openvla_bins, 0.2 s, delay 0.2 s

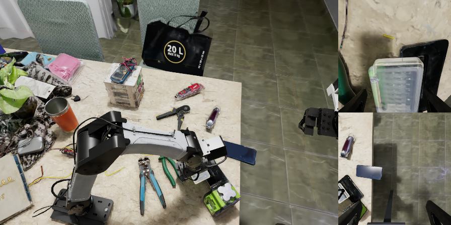R 412 43 560, 8 18 98, 98 17 -11, 95. L 101 213 772, 18 47 87, 90 -43 4, 83. Camera 778, 0 -60 -80

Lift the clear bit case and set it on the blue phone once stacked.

128 128 128 128 128 128 255 128 128 128 128 128 128 226
